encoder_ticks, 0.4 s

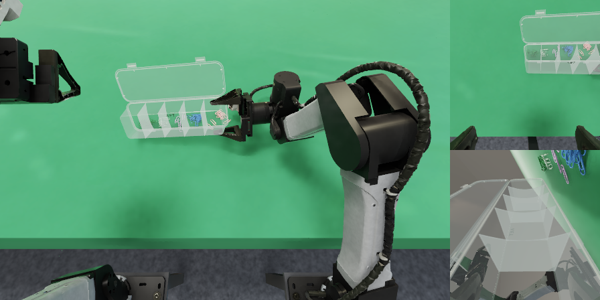R joints 12 134 66 54 -84 106, 395 26 98, -12 99 -2, -49 -8 -87, 81. L joints 13 78 99 -83 7 10, 282 274 322, 49 -1 -87, 1 -100 2, 93. Camera 54 7 568, 46 -1 -89, 0 -100 1
2184,3571,2802,2658,1088,3255,81,2191,2932,3174,1104,2124,2167,93

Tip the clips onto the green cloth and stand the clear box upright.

2180,3563,2760,2714,1130,3269,70,2191,2932,3174,1104,2124,2167,93
